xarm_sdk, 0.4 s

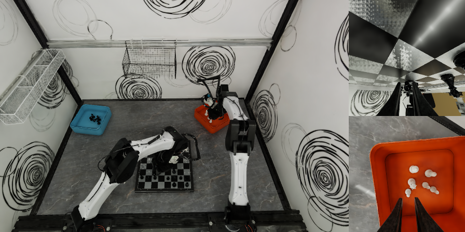R 551 -301 61, 30 17 -94, 49 -87 -1, 23. L 226 20 35, -22 38 -90, -85 -53 -1, 23. Camera -135 -55 896, 64 -2 -77, -2 -100 0
right.set_servo_cartesian([550.9, -300.6, 60.6, -179.6, -20.2, 29.2])
right.set_gripper_position(216)
left.set_servo_cartesian([226.4, 20.4, 34.6, -179.2, 25.9, -57.6])
left.set_gripper_position(216)

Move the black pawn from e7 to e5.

right.set_servo_cartesian([550.9, -300.5, 60.7, -179.5, -20.3, 29.2])
right.set_gripper_position(219)
left.set_servo_cartesian([225.2, 20.5, 34.5, -179.6, 25.7, -57.0])
